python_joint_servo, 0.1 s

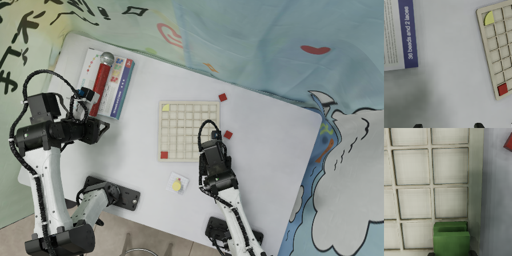R joints 36 86 46 -38 3 19, 230 -74 32, 19 8 -98, 29 -96 -2, 24. L joints 33 76 67 -76 26 29, 230 293 172, 31 -33 -89, 0 -94 34, 39. Camera 272 18 1034, 4 1 -100, 31 -95 0
right.servo_j([0.628, 1.508, 0.802, -0.663, 0.055, 0.327])
right.gripper.move(0.024)
left.servo_j([0.582, 1.325, 1.170, -1.330, 0.455, 0.507])
left.gripper.move(0.039)

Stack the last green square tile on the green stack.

right.servo_j([0.630, 1.540, 0.816, -0.674, 0.057, 0.328])
right.gripper.move(0.019)
